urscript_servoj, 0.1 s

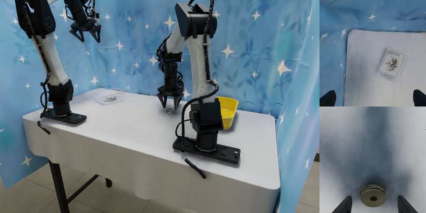R joints 41 110 72 -52 1 47, 261 -82 26, 1 -1 -100, -11 -99 1, 57. L joints 14 77 97 -85 5 11, 269 349 307, 45 1 -89, 2 -100 0, 94. Camera -552 -388 370, 85 38 -37, 40 -91 0
servoj([0.7075, 1.9249, 1.2607, -0.9094, 0.0109, 0.8120]) # right
rq_move(101) # right
servoj([0.2373, 1.3372, 1.6996, -1.4752, 0.0937, 0.1932]) # left
rq_move(1) # left

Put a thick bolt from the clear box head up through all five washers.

servoj([0.7092, 1.9237, 1.2683, -0.9276, 0.0060, 0.8169]) # right
rq_move(99) # right
rq_move(0) # left
